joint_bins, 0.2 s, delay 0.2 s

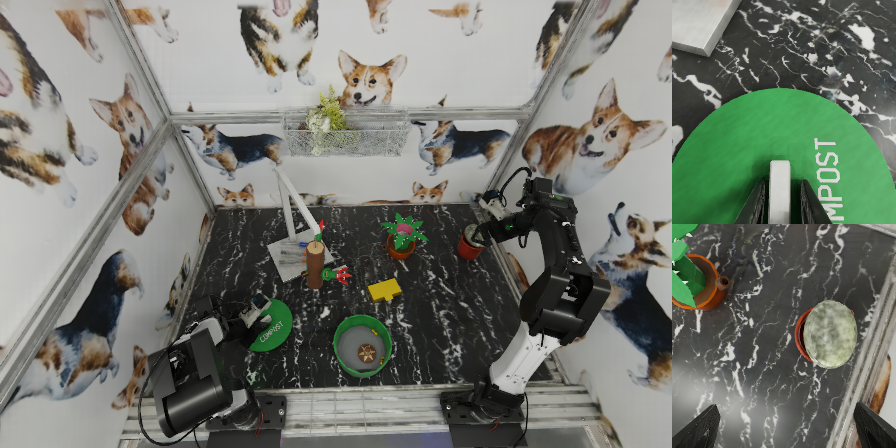R joints -21 108 106 -67 -19 -37, 423 -404 202, 42 19 -88, 36 -93 -3, 93. L joints 26 78 24 -22 42 69, 235 293 25, 46 -53 -71, -74 -67 1, 26. Camera -129 70 893, 66 -1 -75, -2 -100 -1

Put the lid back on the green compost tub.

128 128 128 128 128 128 254 128 128 128 128 128 128 13
